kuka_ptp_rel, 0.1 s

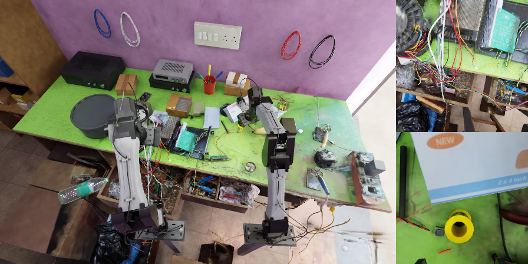R joints 6 135 123 -60 -7 -22, 531 -154 83, 30 15 -94, 48 -88 2, 54. L joints 14 78 99 -85 7 11, 274 278 302, 45 -1 -89, 2 -100 2, 92. Camera -157 48 983, 56 4 -82, 4 -100 -2

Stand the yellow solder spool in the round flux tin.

R: PTP_REL {A1 0.13, A2 1.08, A3 0.00, A4 1.09, A5 0.03, A6 0.16}
R: GRIP(53.7)
